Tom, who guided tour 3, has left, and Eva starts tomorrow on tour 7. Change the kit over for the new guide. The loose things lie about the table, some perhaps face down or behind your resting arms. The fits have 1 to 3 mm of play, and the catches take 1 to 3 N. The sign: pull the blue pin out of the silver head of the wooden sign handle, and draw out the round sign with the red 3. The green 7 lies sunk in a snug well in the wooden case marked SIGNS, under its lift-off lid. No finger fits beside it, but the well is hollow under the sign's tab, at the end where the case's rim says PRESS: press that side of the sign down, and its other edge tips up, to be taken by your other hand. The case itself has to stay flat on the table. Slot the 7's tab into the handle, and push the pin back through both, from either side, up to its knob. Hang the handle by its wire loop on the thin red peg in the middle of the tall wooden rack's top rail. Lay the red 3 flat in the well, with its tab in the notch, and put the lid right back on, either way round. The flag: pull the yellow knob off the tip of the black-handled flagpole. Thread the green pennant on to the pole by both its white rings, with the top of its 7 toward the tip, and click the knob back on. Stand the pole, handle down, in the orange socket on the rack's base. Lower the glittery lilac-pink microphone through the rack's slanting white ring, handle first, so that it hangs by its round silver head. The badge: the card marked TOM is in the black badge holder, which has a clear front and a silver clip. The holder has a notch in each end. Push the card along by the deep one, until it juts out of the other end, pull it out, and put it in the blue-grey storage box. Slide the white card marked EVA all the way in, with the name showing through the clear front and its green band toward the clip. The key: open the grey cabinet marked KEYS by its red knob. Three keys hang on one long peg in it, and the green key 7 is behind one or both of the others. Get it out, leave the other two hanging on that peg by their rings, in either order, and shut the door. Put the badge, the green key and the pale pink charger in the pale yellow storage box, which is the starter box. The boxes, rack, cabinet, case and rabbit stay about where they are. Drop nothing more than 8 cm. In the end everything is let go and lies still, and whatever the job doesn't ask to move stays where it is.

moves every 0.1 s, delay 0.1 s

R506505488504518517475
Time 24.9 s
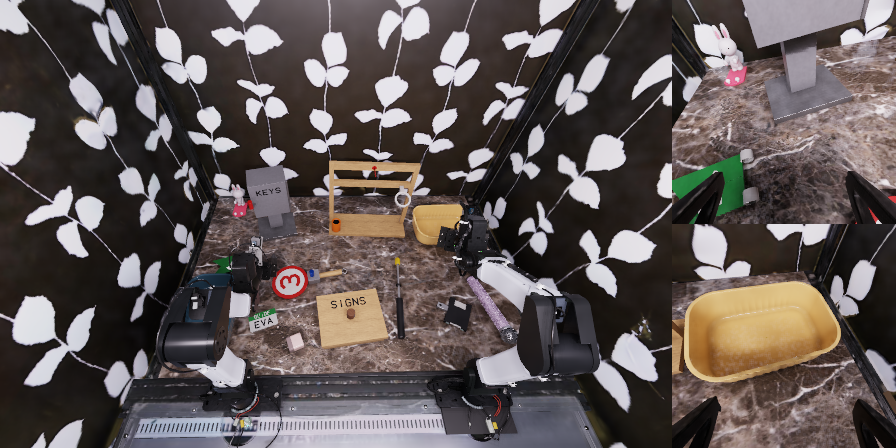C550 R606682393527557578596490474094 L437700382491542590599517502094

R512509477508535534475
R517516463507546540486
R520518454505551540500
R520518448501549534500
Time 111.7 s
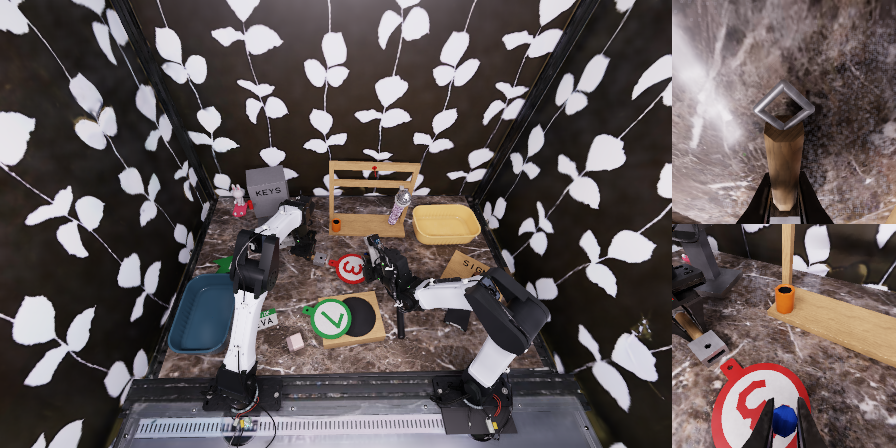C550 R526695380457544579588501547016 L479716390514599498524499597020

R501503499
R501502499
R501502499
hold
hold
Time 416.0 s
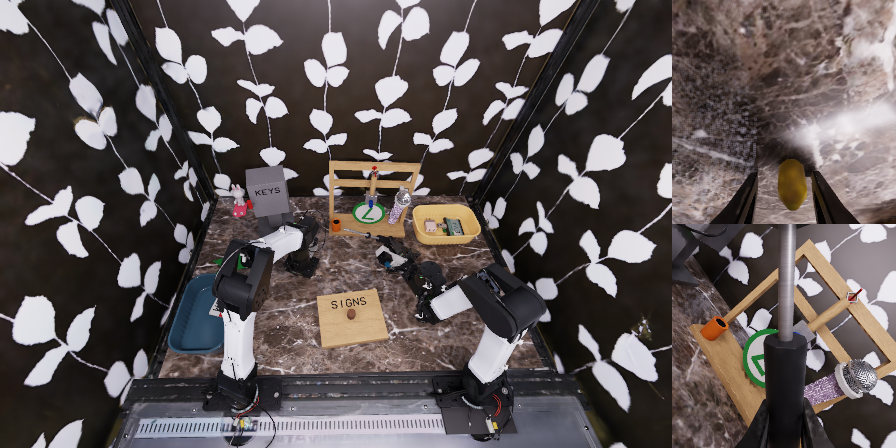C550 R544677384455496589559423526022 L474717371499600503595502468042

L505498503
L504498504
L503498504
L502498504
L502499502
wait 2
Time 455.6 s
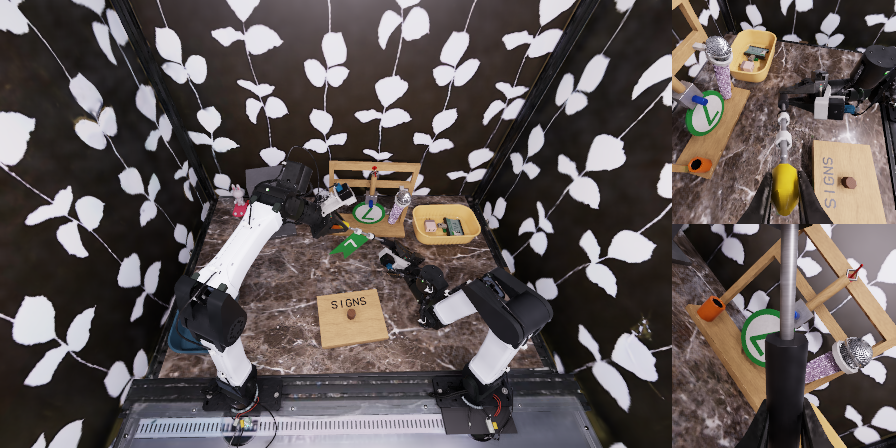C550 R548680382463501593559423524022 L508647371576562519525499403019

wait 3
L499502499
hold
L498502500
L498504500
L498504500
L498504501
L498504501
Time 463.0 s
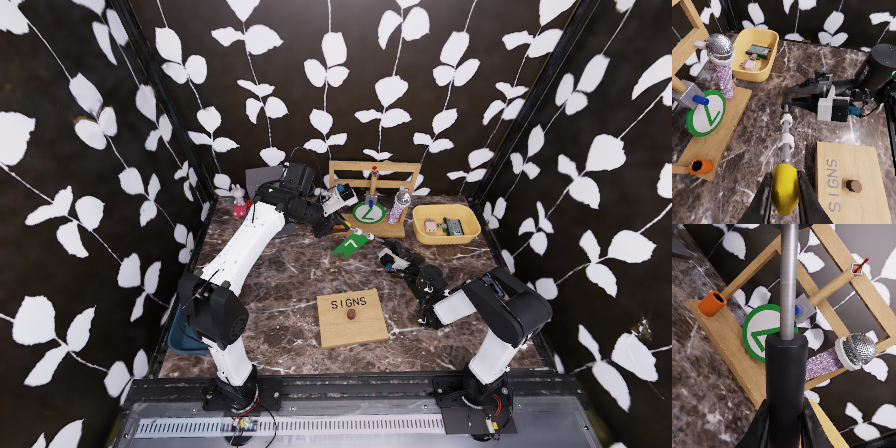C550 R549681382464502593558423525022 L509648372576562519525498403019

R500497500 L496497501
L497497502
L498498503
L498498503
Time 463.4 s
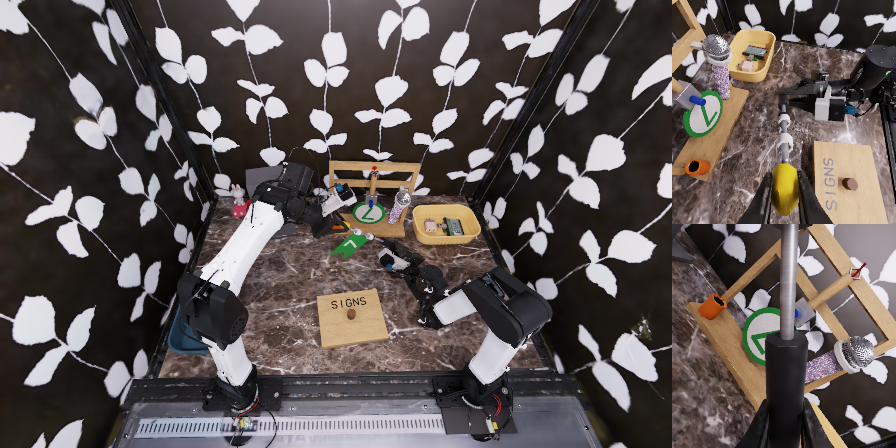C550 R548680382463501593559423524022 L509648371577562517524497403019

L499498503
R502503501 L499498504
R502503501 L499498504
R502503501 L499498504
R501503501 L500498503
R502503501 L500498503
R501503501 L500498503
R501503501 L499498503
R501503501 L499498503
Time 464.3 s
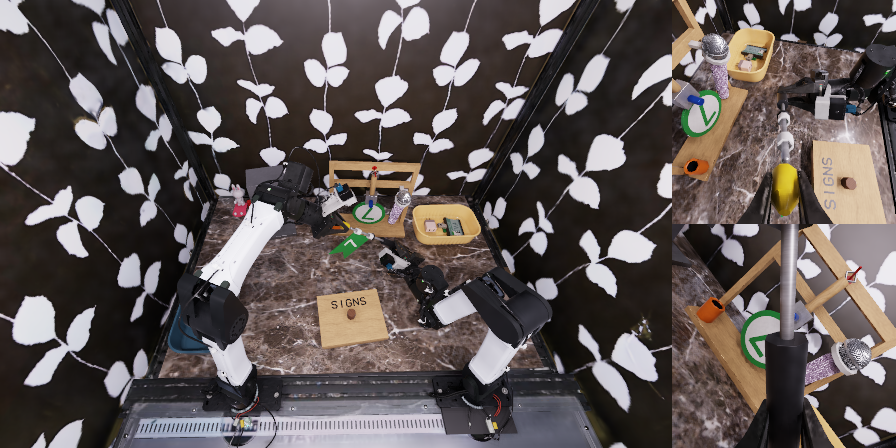C550 R548680382463500593559423524022 L509648371577562517524497403019

R501502500 L500498502
R501502500 L500498502
R501502500 L500498501
R501502500
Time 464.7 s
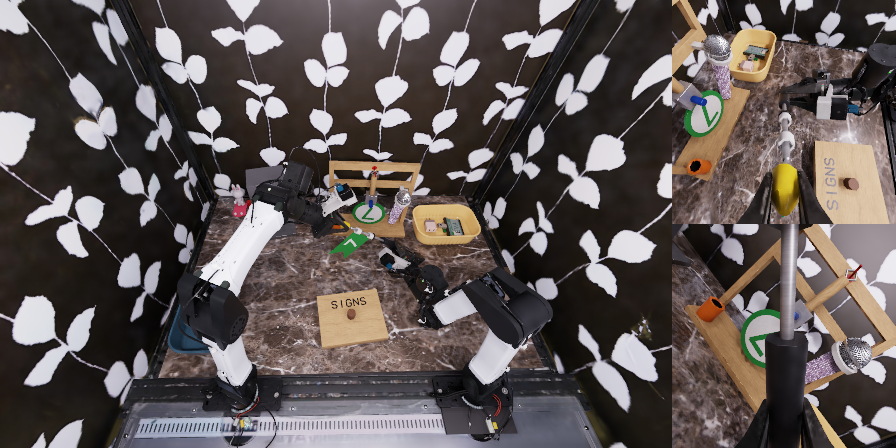C550 R548680382463500593559423524022 L509648372576562518524498403019

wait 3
L496497499
L493494498
L493494498
L494495497
L497498494
R501502500 L499499493
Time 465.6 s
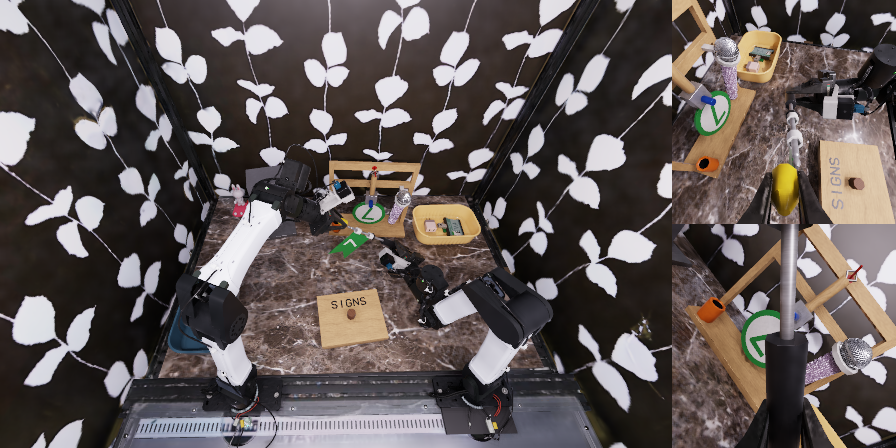C550 R548680382463500593559423524022 L507647373576562521526501403019

R501502500 L499499492
R501502500 L499499492
L499499492
L499499493
L500498494
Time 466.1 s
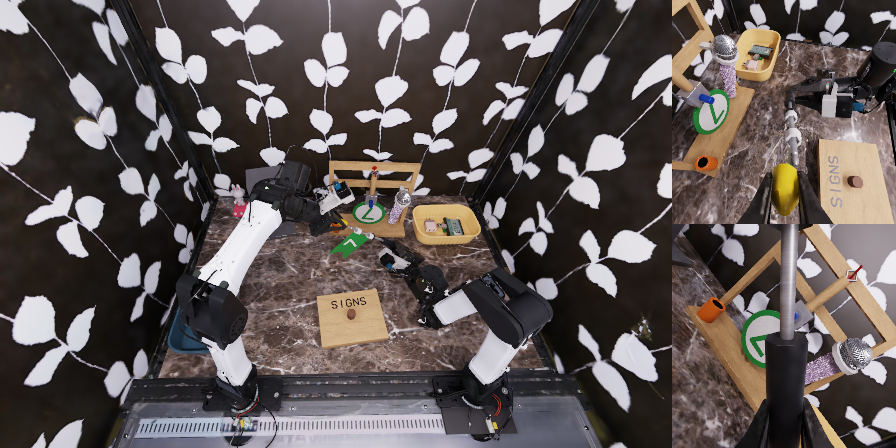C550 R548680382463500593559423524022 L507648373576562519525500403019

L500497496
L500497497
L500497498
L500497499
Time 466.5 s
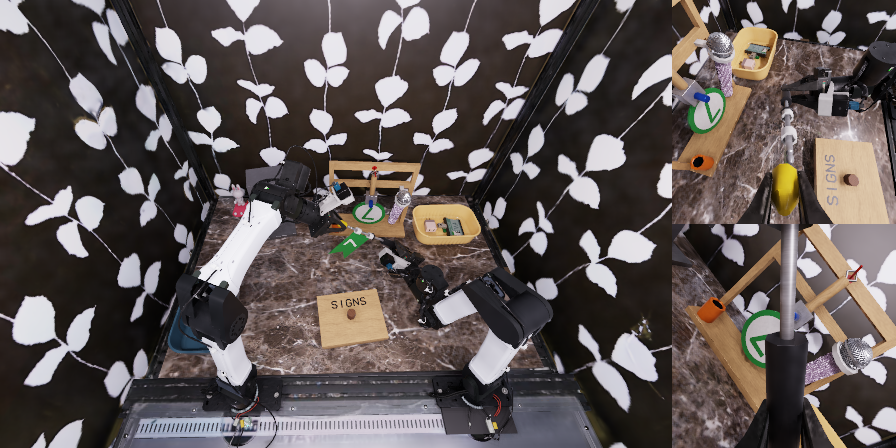C550 R548680382463500593559423524022 L507647372576562518524498403019

L500497499
hold
hold
hold
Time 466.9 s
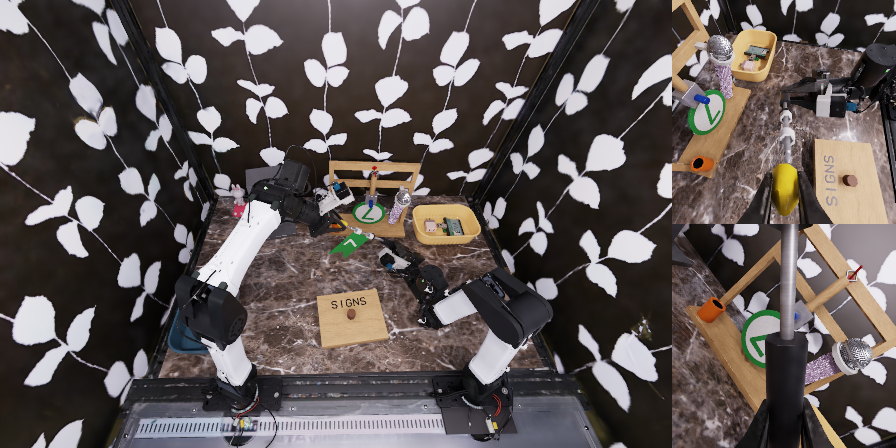C550 R548680382463500593559423524022 L507647371577562518524499403019

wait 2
L502499500
L503497499
L503497499
L503498499
L502500499
hold
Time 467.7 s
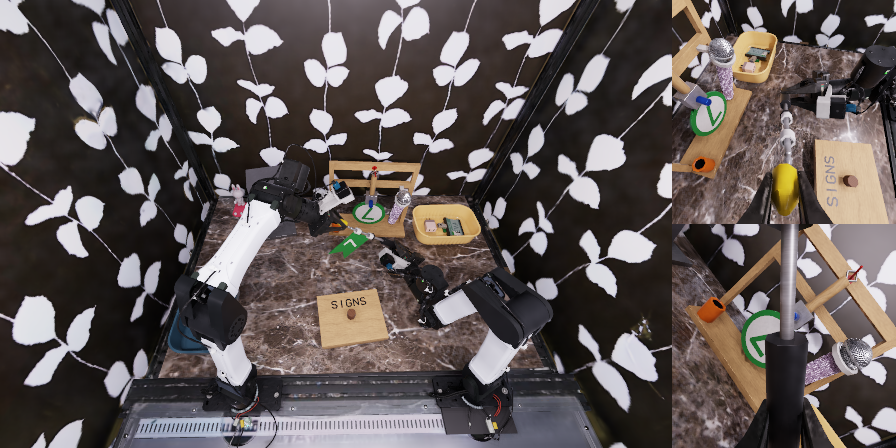C550 R548680382463501593559423524022 L507646372577561519524499403019

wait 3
L502501499
L504501497
L504501498
L502502499
L501503501
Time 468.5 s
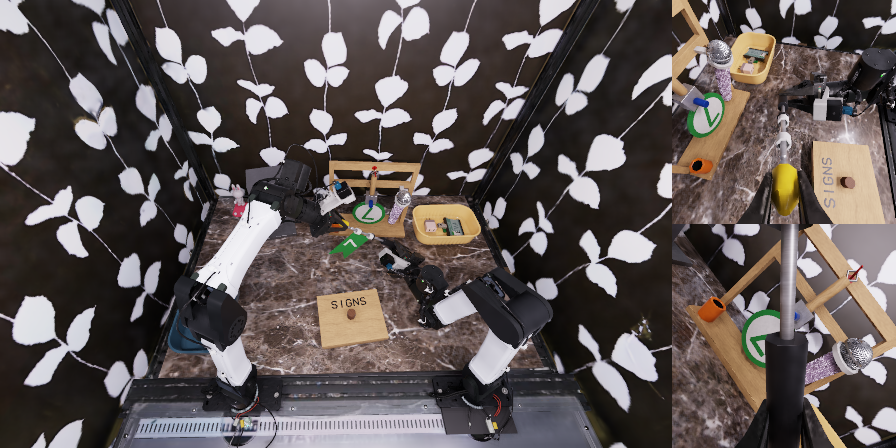C550 R548680382463501593559423524022 L508645370577561518524499403019

L500504502
L500504502
L500504502
L500504502
L500504501
L500503501
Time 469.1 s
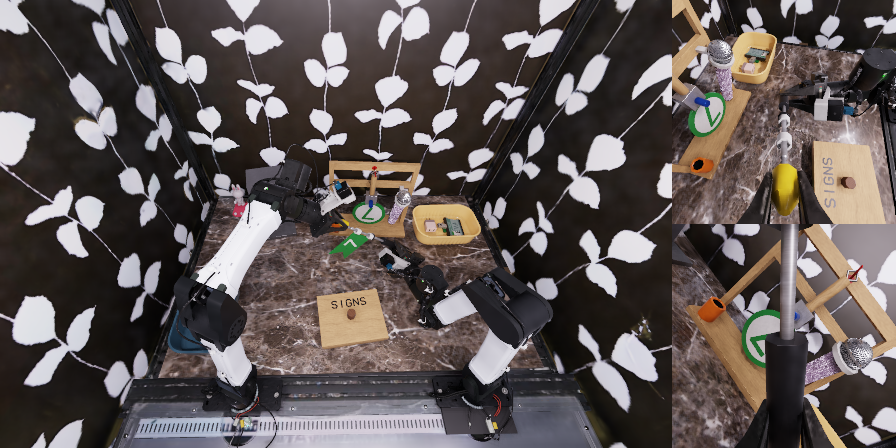C550 R548680382463501593559423524022 L508646371577561519525499403019

L500502500
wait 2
L502502500
L504503501
L506505501
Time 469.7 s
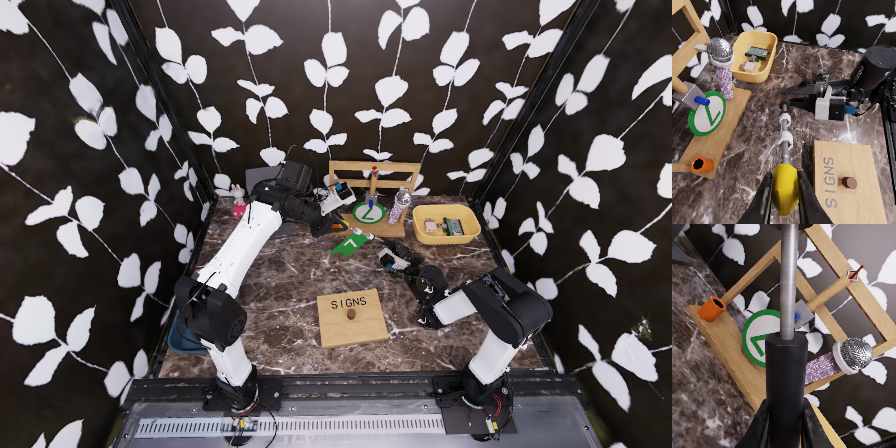C550 R548680382463501593559423524022 L508646371576562519525499403019

L507505502
L506506503
L506506503
L505506502
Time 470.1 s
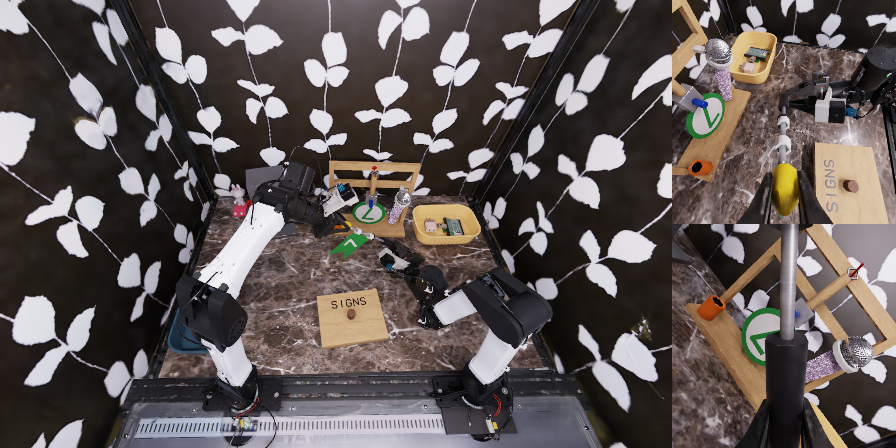C550 R549681382464501593559423524022 L510647371576561520525500403019

R499498500 L504506501
R498498500 L504505500
R498497500 L503504500
R498497500 L504504500
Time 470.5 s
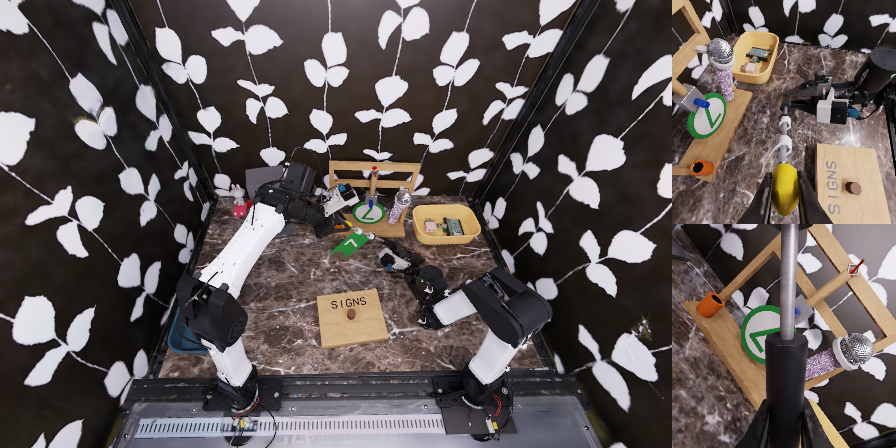C550 R549681382464502593559423524022 L510648372576561520526500403019

R498497500 L504504500
R498497500 L503504500
R498497500 L503504500
R498497500 L503504499
R498497500 L503504499
R497497500 L502504500
R497497500 L501504500
R498497500 L501504500
R501496501 L498503502
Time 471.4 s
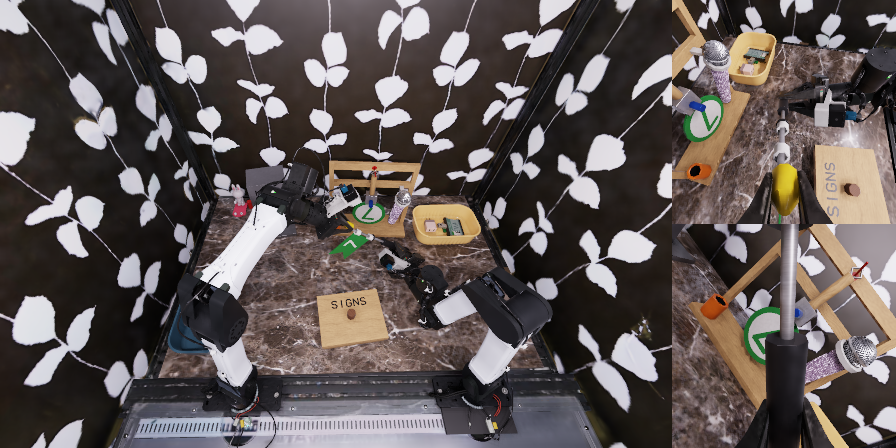C550 R548681382461502592558423526022 L512648371576562518524499403019

R503497502 L496500503
R504497502501503501490 L496498502
R504497502501503501490 L498498501
R504497502 L498499501
R504497502 L498499501
R503497502 L498499501
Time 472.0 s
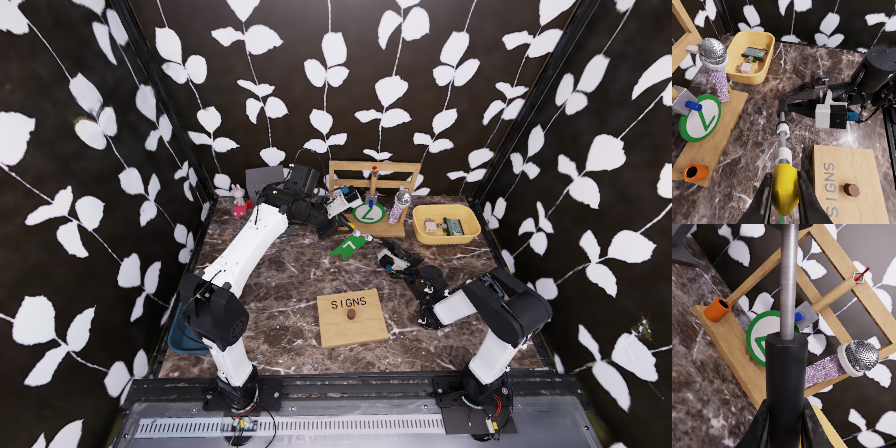C550 R547681382461502592558423526022 L512649371577562518524499403019

R503498501 L498499501
R503498501
R503498501
R502498501
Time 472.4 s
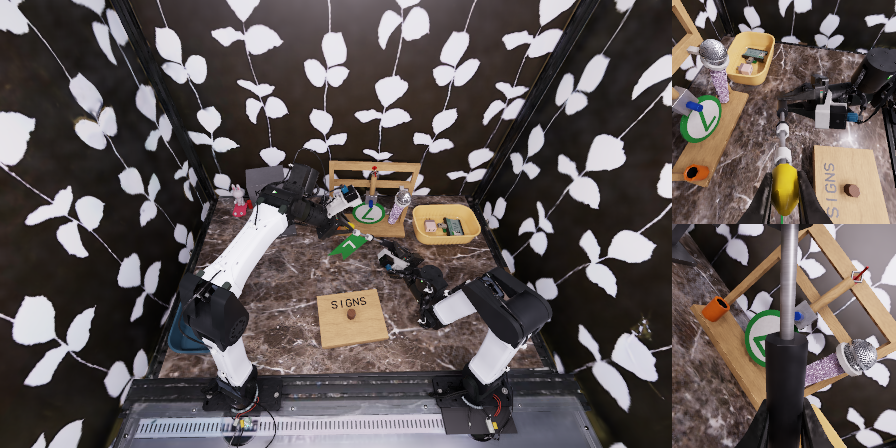C550 R548681382462502592558423525022 L512649371577561518524499403019

R502498501
R502498501
R501498500
R500498500 L496497499
L493494498
L490492497
L489491496
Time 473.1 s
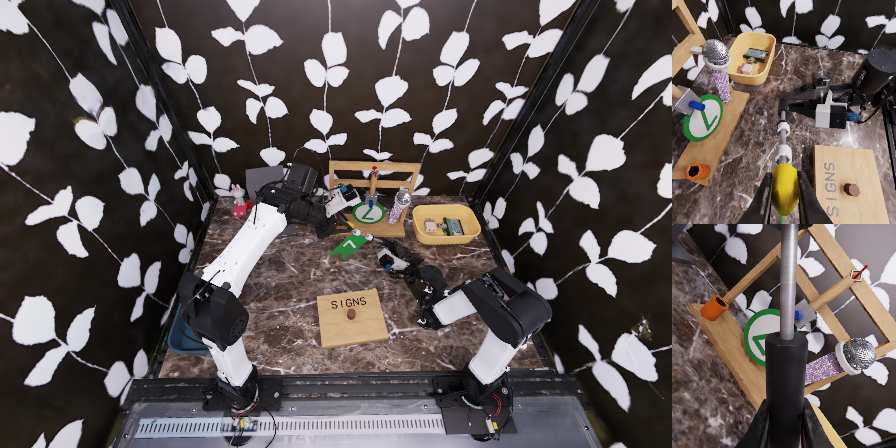C550 R548681382463502593558423525022 L510647372577561519525499403019

L492493495
R498499499 L496495494
R498503499 L501494495
R498506498498498498490 L502493496503502499490
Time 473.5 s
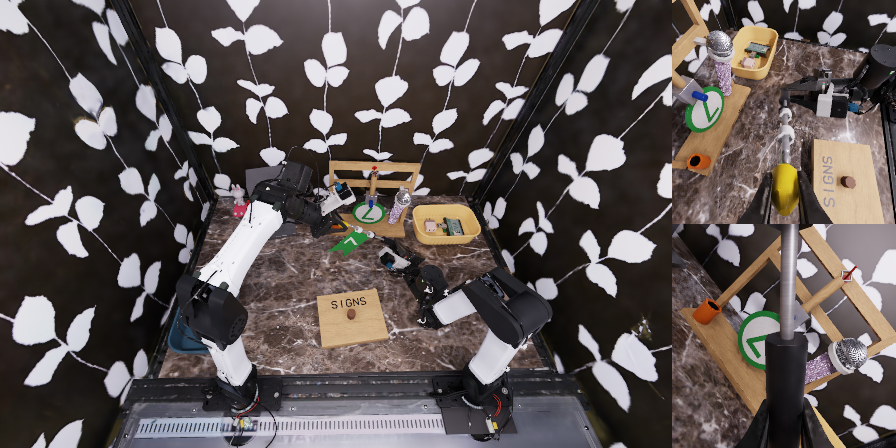C550 R548679382464499593561424523022 L508648371576563518526497404019

R497506498498498498490 L502492496503502499490
R498506498498498498490 L502492497503502499490
R498506499498499498490 L502492497503502499490
R499505499 L502493497503502499490
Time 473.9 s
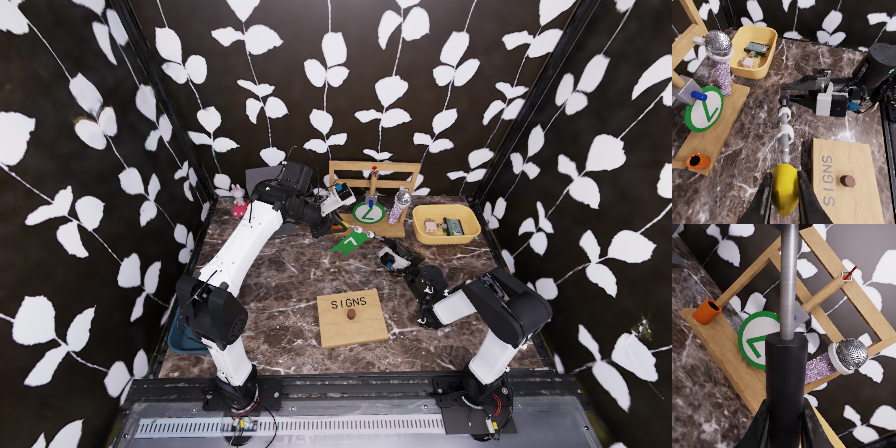C550 R548679382463499593561424523022 L508647371576563518525497403019

R499506499 L502494497
R500505499 L501495498
R500505499 L500495498
R500504499 L500495499
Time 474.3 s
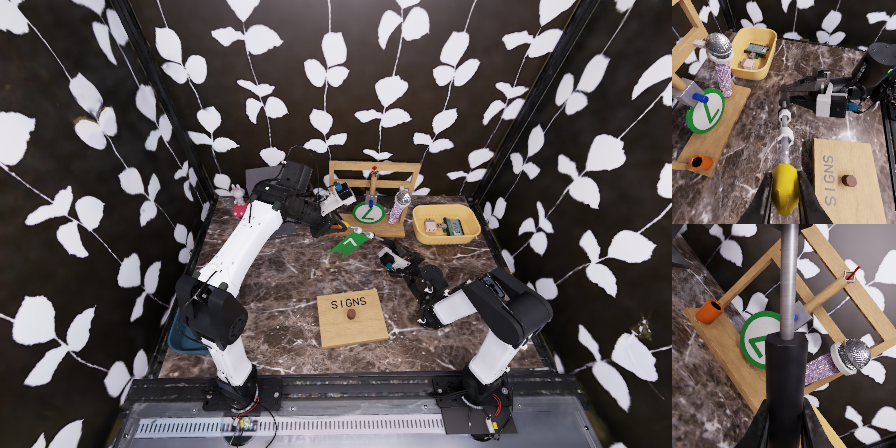C550 R548680382463500593560424524022 L508647371576563518525499403019

R500502499 L501496499
hold
hold
hold
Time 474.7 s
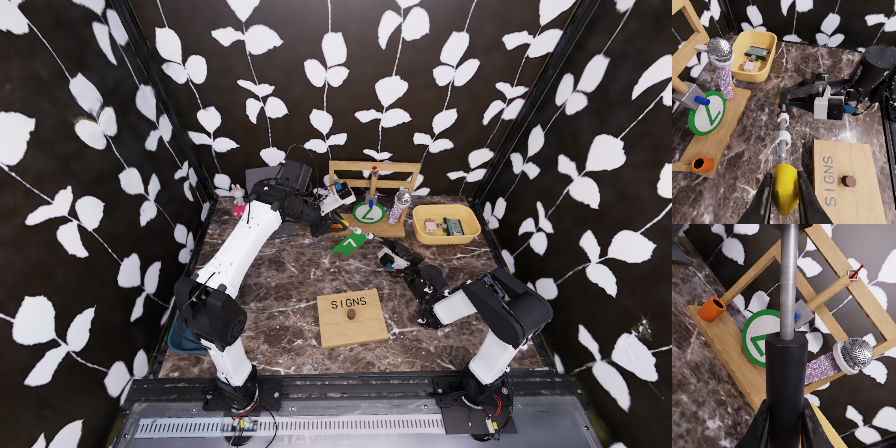C550 R548680382463501593559423524022 L508646371576562519525499403019

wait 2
L500501501
L500502501
L500503501
L500503501
L500504501
L500505502
L500505502
L500506502
L500507501
L500508501
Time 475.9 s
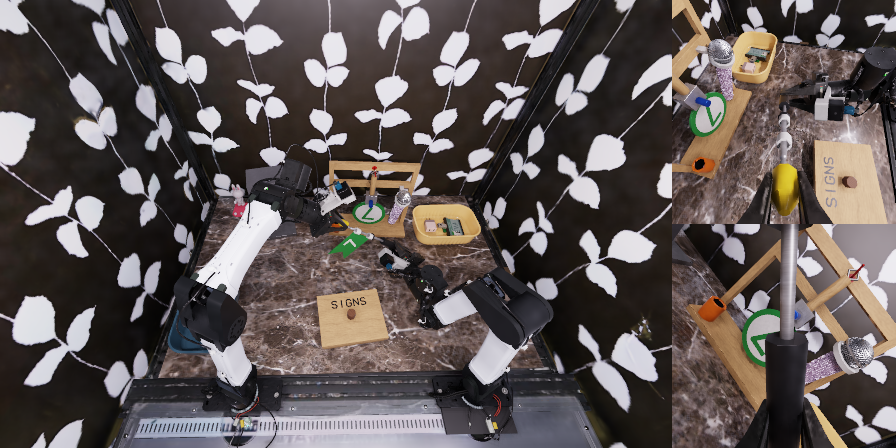C550 R548680382463501593559423525022 L508645371576562519524500403019

L500508501
L500508501
L500508501
L499508501
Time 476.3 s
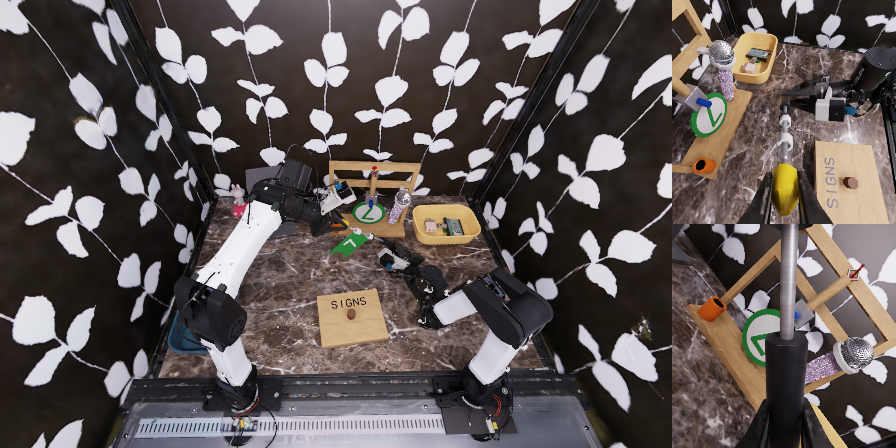C550 R548680382463501593559423525022 L508646371577561519524500403019

L499507500
L500504500
hold
hold
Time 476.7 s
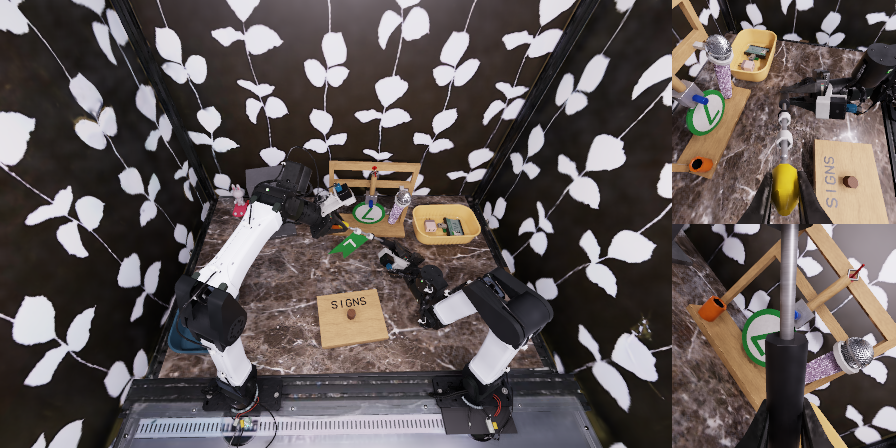C550 R548680382463501593559423525022 L508647371576562519524499403019

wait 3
L500501500
L500502500
L500502500
L501502500
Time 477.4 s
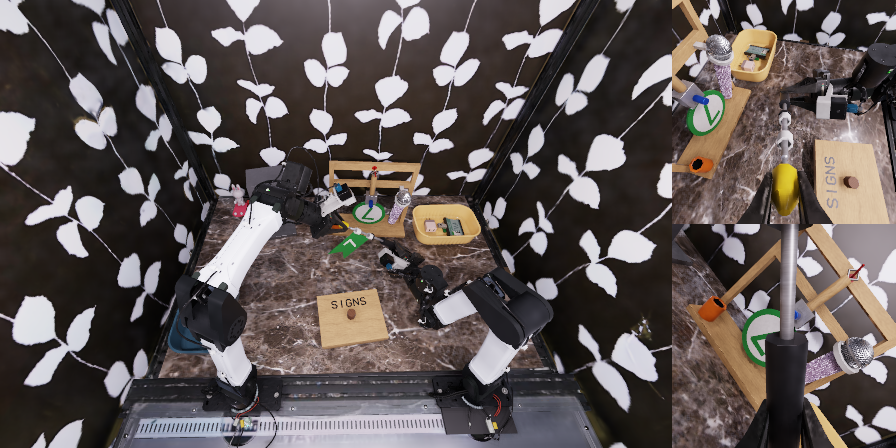C550 R548680382463501593559423525022 L508648371576562518524499403019

L501501501
L502501501
L502501501
L503502500
